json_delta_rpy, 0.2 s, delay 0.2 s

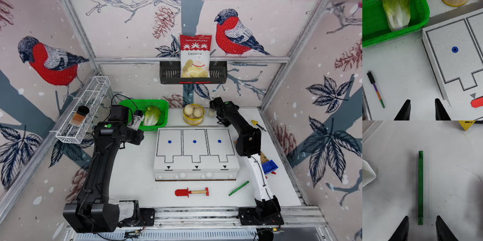R 554 -249 65, 29 -45 -84, -82 -57 2, 36. L 302 279 266, 47 -17 -87, -33 -94 1, 30. Camera -113 78 878, 65 -1 -76, -1 -100 0

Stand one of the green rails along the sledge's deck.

{"right": {"position": {"x": 0.3, "y": -0.4, "z": 0.8}, "rotation": {"roll": 0.1, "pitch": -0.2, "yaw": -0.3}, "grip": 0.38}, "left": {"grip": 0.33}}
